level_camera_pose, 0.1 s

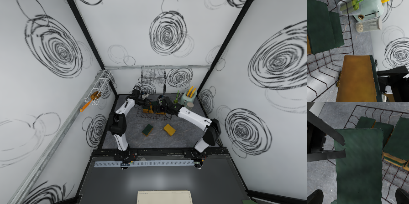R 32 658 467, -52 69 51, 85 37 37, 92. L -17 668 521, 88 47 12, 48 -85 -21, 26. Camera 889, 0 77 64, 100 0 0
R508665367448569551585537537092 L496667380588547512548415479026

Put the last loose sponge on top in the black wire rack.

R505668370447567552585538537092 L496667380588547512548415479000
